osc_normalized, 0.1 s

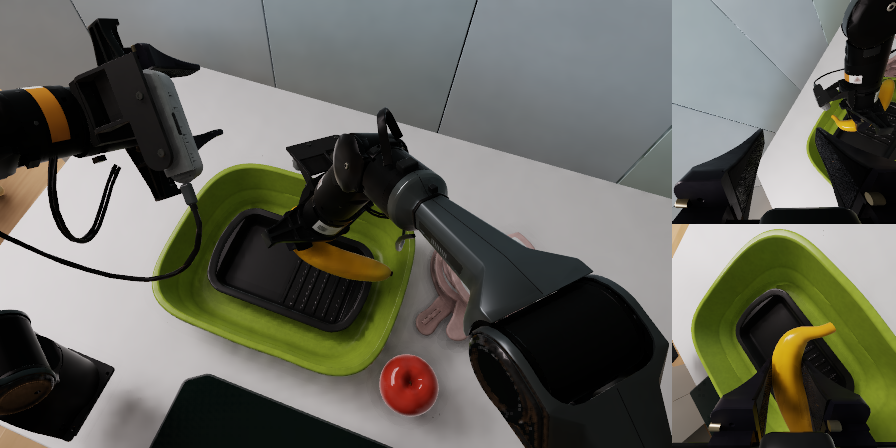R 290 94 102, -6 40 -91, 76 -58 -30, 35. L 289 195 339, 80 -28 -53, -59 -54 -61, 60. Camera 24 -58 700, 44 17 -88, 35 -94 0

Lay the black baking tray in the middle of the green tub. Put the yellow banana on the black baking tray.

[-0.042, 0.053, -0.024, 0.005, -0.002, 0.051, 0.51, 0.004, 0.007, 0.013, -0.007, -0.007, 0.006, -0.20]
